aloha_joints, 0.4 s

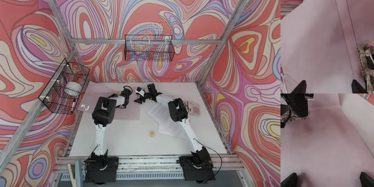R joints 26 158 124 -2 -45 -28, 536 92 18, 19 89 -42, 98 -21 0, 88. L joints -17 127 81 -22 -58 27, 476 312 55, 43 76 -49, -26 -42 -87, 64. Camera -115 72 873, 63 -2 -78, -2 -100 1
[-0.292, 2.210, 1.417, -0.384, -1.015, 0.466, 0.66, 0.460, 2.766, 2.164, -0.043, -0.787, -0.495, 0.91]

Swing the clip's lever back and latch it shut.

[-0.319, 2.137, 1.291, -0.359, -1.059, 0.414, 0.67, 0.459, 2.777, 2.171, -0.093, -0.748, -0.487, 0.91]
